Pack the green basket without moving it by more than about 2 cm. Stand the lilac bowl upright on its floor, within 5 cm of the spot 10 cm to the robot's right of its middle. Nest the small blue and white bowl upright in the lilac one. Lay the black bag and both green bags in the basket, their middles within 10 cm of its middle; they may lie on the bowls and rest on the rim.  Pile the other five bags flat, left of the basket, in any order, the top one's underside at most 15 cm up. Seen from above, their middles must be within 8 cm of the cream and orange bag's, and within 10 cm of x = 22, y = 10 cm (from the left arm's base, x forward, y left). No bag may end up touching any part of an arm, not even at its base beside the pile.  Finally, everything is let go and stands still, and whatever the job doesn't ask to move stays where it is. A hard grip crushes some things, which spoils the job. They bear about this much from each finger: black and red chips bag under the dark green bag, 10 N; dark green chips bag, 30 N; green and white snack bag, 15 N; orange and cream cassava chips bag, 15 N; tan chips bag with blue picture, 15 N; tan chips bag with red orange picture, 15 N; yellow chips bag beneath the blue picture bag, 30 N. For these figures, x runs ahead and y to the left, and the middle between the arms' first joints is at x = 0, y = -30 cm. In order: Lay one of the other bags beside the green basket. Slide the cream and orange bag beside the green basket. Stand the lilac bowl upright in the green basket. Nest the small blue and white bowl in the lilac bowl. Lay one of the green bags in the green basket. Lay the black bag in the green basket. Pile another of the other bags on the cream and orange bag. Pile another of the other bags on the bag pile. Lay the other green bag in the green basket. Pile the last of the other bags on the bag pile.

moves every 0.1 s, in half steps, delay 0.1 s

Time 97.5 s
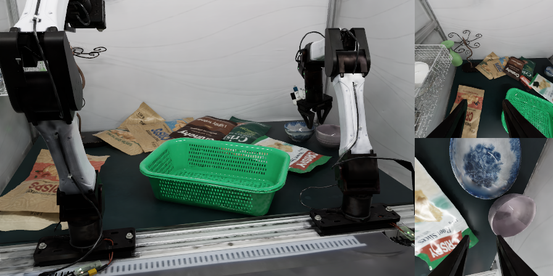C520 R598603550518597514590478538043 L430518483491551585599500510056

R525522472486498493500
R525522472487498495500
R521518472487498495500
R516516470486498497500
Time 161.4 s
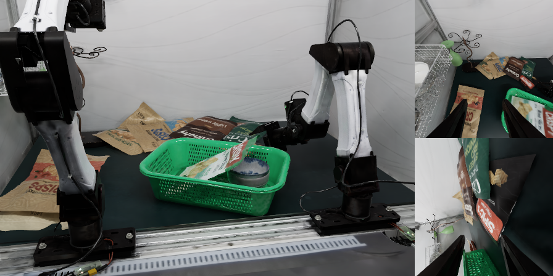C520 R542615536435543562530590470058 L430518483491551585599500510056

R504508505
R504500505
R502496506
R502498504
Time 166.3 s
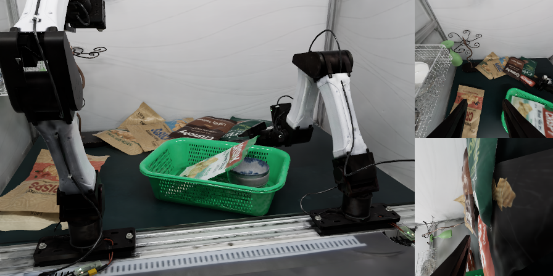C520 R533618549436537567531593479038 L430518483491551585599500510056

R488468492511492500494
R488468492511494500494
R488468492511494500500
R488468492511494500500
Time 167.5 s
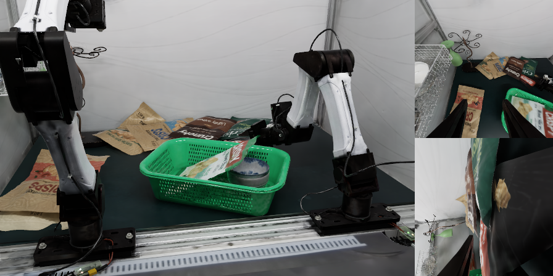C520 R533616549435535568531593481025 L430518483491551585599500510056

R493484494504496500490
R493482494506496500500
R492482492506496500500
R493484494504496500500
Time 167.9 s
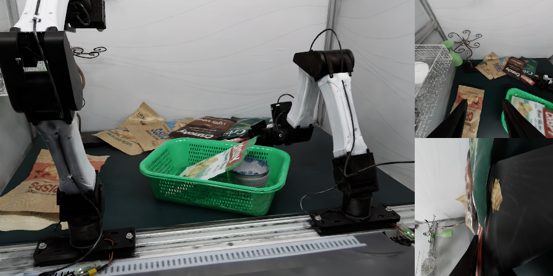C520 R533616549435536568531593481013 L430518483491551585599500510056

R493482494504496500500
R493482494504496500500
R493482494504496500500
R493482494504496500500
R493482494504496500500
R493486494504496500500
R495496493
R495502493
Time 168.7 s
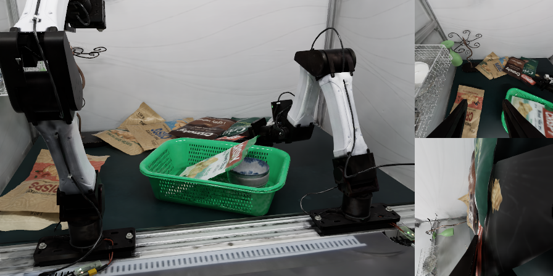C520 R533613549435534568531594483013 L430518483491551585599500510056

R495502493
R496502495
R496502495
R516494481
R538490467
R557482455
R570474456
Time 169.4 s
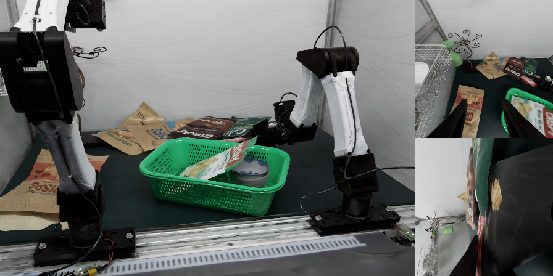C520 R536613544434535566532593482013 L430518483491551585599500510056

R552478470
R547480468
R549482460
R544488465
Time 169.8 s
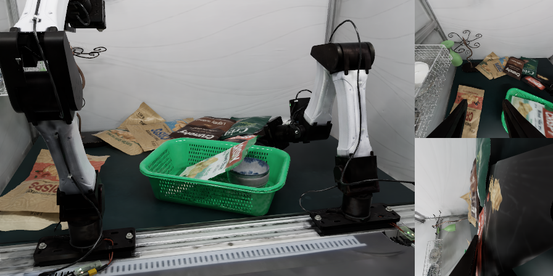C520 R545609538435533568531594484013 L430518483491551585599500510056

R539464464
R533446458497494499500
R507418443492490497500
R480406437488486492500
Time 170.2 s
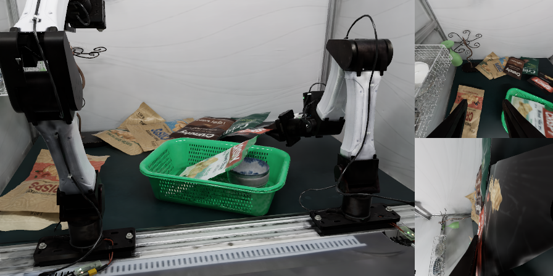C520 R552599533434530569531594488013 L430518483491551585599500510056

R456412430478482489500
R444422428473480487500
R444440417465478484500
R446458405461478479500
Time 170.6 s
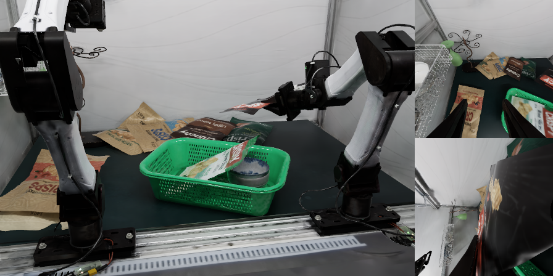C520 R545575524428529564534594496013 L430518483491551585599500510056

R455482406460478476500
R463500411463478474500
R470512417464480471500
R481520439471486477500
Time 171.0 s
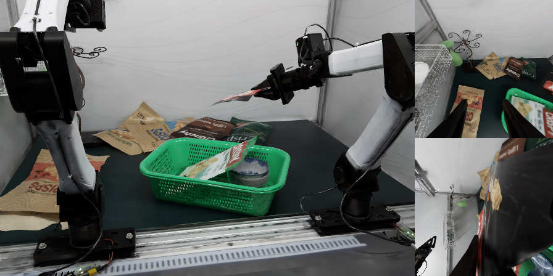C520 R536564510423540550542590492013 L430518483491551585599500510056

R480512435476484478500
R480506430477482477500
R470494422477476477500
R463500420480474478500
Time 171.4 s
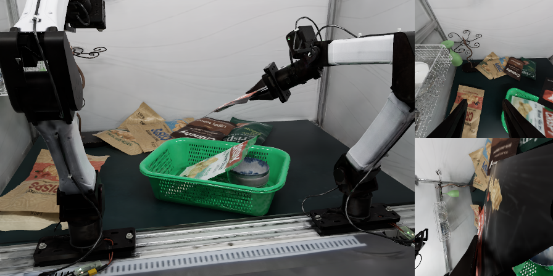C520 R531564499422551536551585489013 L430518483491551585599500510056

R459516422479474476500
R457532422478476472500
R455552443479482474500
R452564462482486477500
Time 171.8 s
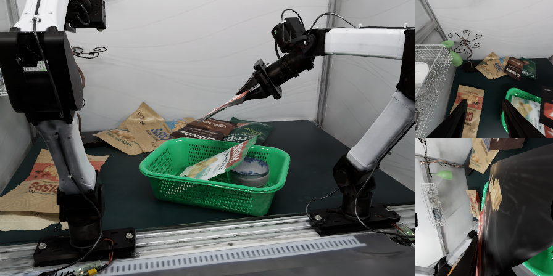C520 R523563486422559520559580494013 L430518483491551585599500510056

R449576476485490480500
R461566488487496484500
R461572494488498487500
R459574500491500489500
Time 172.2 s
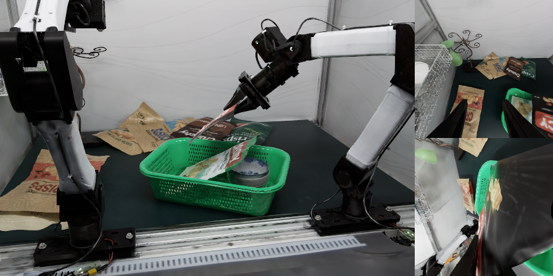C520 R515571480425566509566575496013 L430518483491551585599500510056

R454582498492498490500
R464564502492500492500
R473556507495504493500
R475548508497504497500
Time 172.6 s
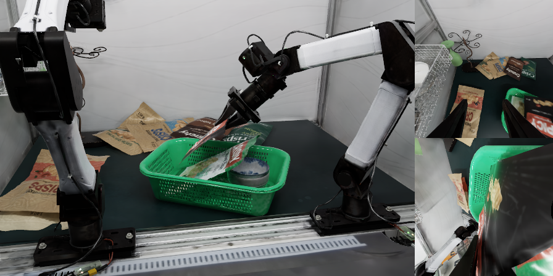C520 R510580479428569505569573497013 L430518483491551585599500510056

R478554505496504495500
R484552504493504494500
R487546505495504493500
R489540505496504495500
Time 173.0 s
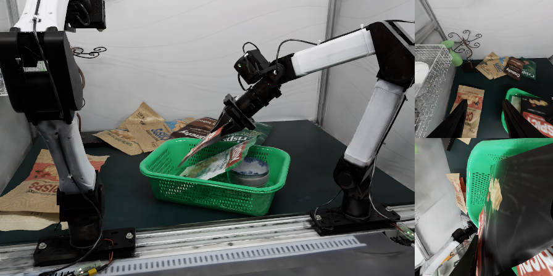C520 R507585479427569505569573497013 L430518483491551585599500510056

R490542502496504495500
R493544503493504494500
R493542503493504494500
R493540503493504494500
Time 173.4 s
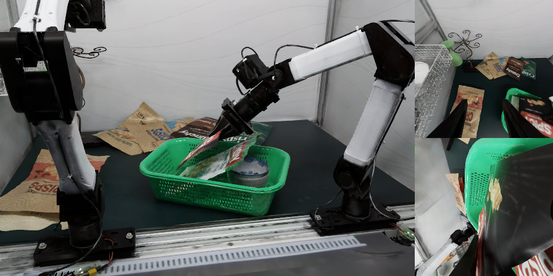C520 R506588479427568505568573498013 L430518483491551585599500510056

R494538500493504494500
R496534500493504494500
R498530501494504492500
R498528501494504492500
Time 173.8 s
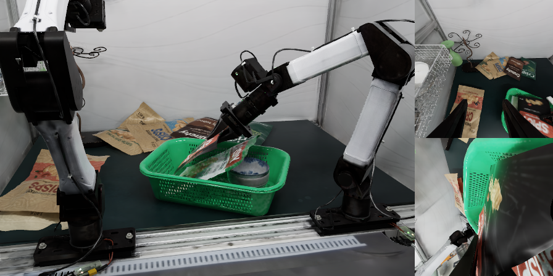C520 R505590479427568505568574498013 L430518483491551585599500510056

R500528500492504492500
R500526500492504492500
R500526500492504492500
R500526500492504492500
R500526500492504492500
R500526500492504492500
R500526500492504492500
R500526500492504492500
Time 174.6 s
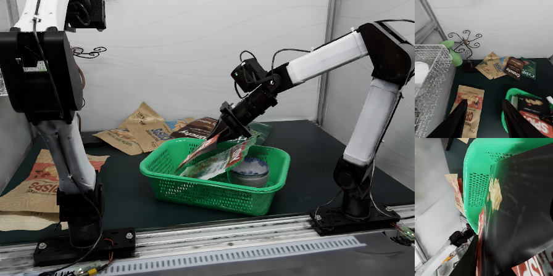C520 R505590479427568506568573497013 L430518483491551585599500510056

R500522500495504493500
R502512499
R502506499
R502504499
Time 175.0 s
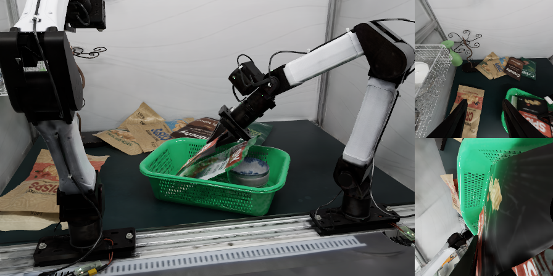C520 R505593479429570505570572495013 L430518483491551585599500510056

R502504499
R502504499
R502504499
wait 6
R500500500500500500536
R500500500500500500536
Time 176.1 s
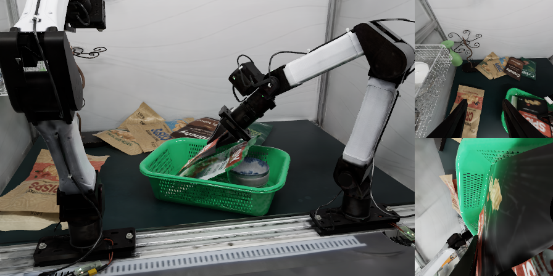C520 R505593479429570505570571494021 L430518483491551585599500510056

R500500500500500500519
hold
hold
hold
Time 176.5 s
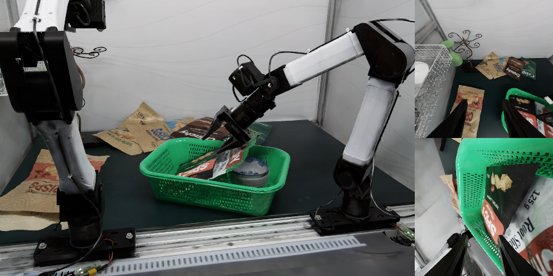C520 R505593479429570505570571494048 L430518483491551585599500510056

hold
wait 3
R518486497
R535470496
R554454495
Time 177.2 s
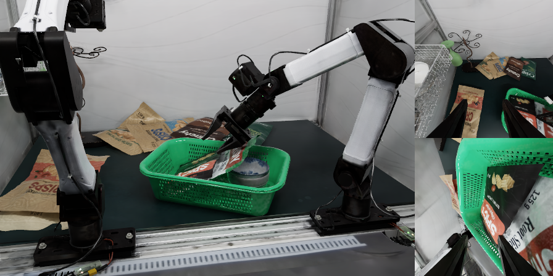C520 R505593479429570505570571494048 L430518483491551585599500510056

R566444492
R566446503500496500511
R561450512497494499511
R538464539498494501506
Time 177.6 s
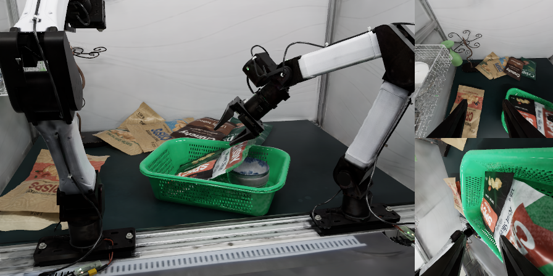C520 R514586481429570508570571492055 L430518483491551585599500510056

R517478558499494503500
R501492571500494504500
R496498554500494504500
R495492556503494507500
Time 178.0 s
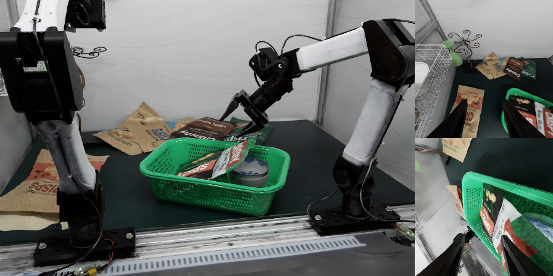C520 R518586491430571508570571489058 L430518483491551585599500510056

R491482568506494510500
R489480589506496510500
R489482574506496510500
R490484569507498512500
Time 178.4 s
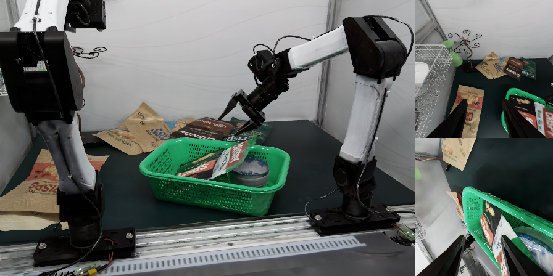C520 R517587502429570508569571488058 L430518483491551585599500510056

R491486573508500514500
R489488589509502516500
R492486575508502514500
R490490565511510521500
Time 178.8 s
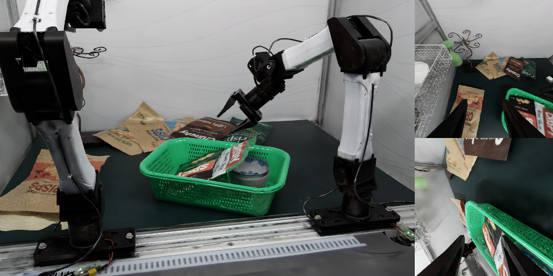C520 R517589513427568510566573486058 L430518483491551585599500510056

R490492560513520531500
R490510571513528538500
R493522583510534541500
R489516600512528534500
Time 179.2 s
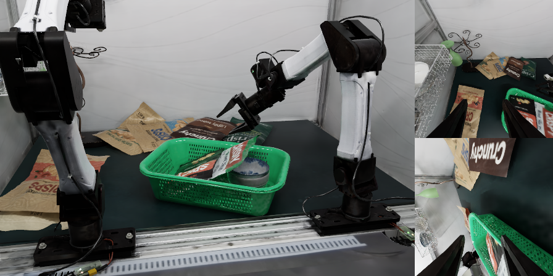C520 R516594521422559521557580482058 L430518483491551585599500510056

R488506607511520528500
R489498610514514523500
R492482590514510518500
R492482586513506516500
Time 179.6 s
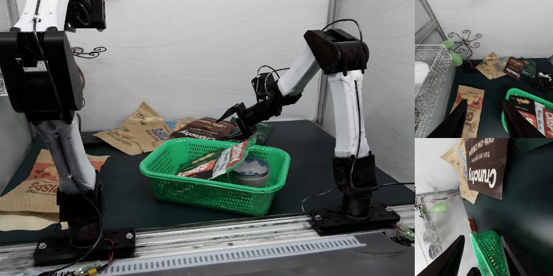C520 R515602534420552530547585476058 L430518483491551585599500510056

R492490586511504515500
R494504596510504513500
R498506574506502510500
R499514556506502508500
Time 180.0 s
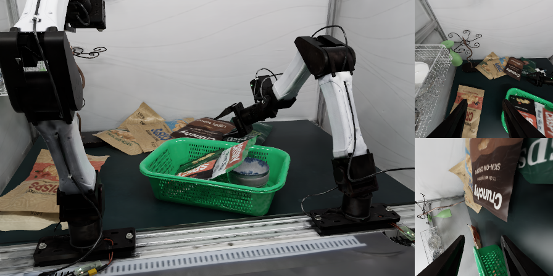C520 R513604545419547535542588478058 L430518483491551585599500510056

R499514544506500508500
R498518542508500508500
R500518537505500507500
R501512530507500506500
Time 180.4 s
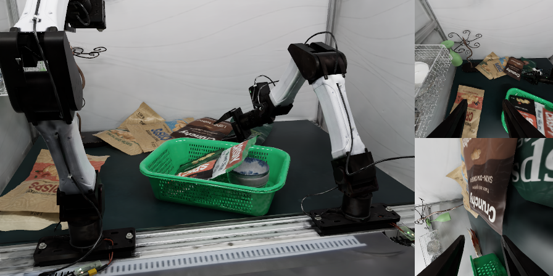C520 R513611552419546536540589477058 L430518483491551585599500510056

R502502525507498506500
R502498521507498506500
R501500519507498506500
R503502518506498504500
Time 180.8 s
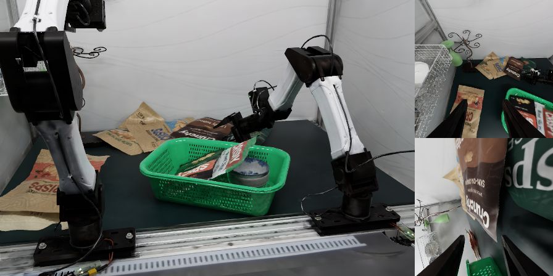C520 R513614553419546536540589477058 L430518483491551585599500510056

R503504518506498504500
R504506516504498505500
R504500516506498504500
R504494516506498504500
